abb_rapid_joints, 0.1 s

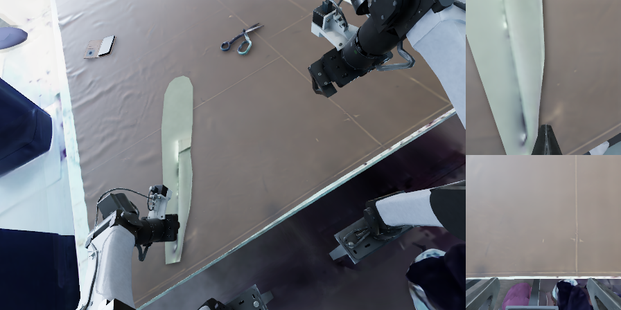R joints -13 77 99 -85 -5 -12, 274 -274 312, 46 -1 -89, 1 -100 1, 92. L joints 11 84 54 -50 16 38, 276 245 76, 20 -23 -95, -48 -87 10, 0. Camera 0 11 705, 52 -2 -85, -45 -86 -25
T_ROB_R: MoveAbsJ [-12.6,77.0,99.3,-84.9,-4.7,-12.0], vmax, fine, tool0;
T_ROB_R: g_MoveTo 92.0;
T_ROB_L: MoveAbsJ [11.2,84.3,53.7,-49.6,15.8,38.5], vmax, fine, tool0;
T_ROB_L: g_MoveTo 0.0;

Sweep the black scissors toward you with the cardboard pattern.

T_ROB_L: MoveAbsJ [11.1,84.4,54.0,-49.6,13.2,38.0], vmax, fine, tool0;
